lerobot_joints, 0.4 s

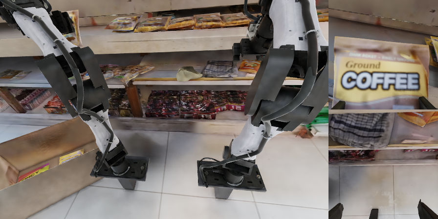R joints -14 78 99 -84 -5 -11, 278 -263 486, 48 -2 -88, -3 -100 1, 92. L joints 50 78 100 -41 38 7, 315 428 633, 95 19 -26, 22 -97 9, 72. Camera -264 -36 736, 74 14 -66, 12 -99 -7
{"right_j1.pos": -14.2, "right_j2.pos": 77.5, "right_j3.pos": 98.8, "right_j4.pos": -83.6, "right_j5.pos": -5.3, "right_j6.pos": -11.0, "right_grip.pos": 100, "left_j1.pos": 50.1, "left_j2.pos": 78.5, "left_j3.pos": 99.8, "left_j4.pos": -41.0, "left_j5.pos": 37.5, "left_j6.pos": 6.7, "left_grip.pos": 79}

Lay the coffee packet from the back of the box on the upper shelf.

{"right_j1.pos": -14.2, "right_j2.pos": 77.5, "right_j3.pos": 98.8, "right_j4.pos": -83.6, "right_j5.pos": -5.3, "right_j6.pos": -11.0, "right_grip.pos": 100, "left_j1.pos": 39.2, "left_j2.pos": 91.2, "left_j3.pos": 119.0, "left_j4.pos": -35.8, "left_j5.pos": 31.2, "left_j6.pos": 1.6, "left_grip.pos": 75}
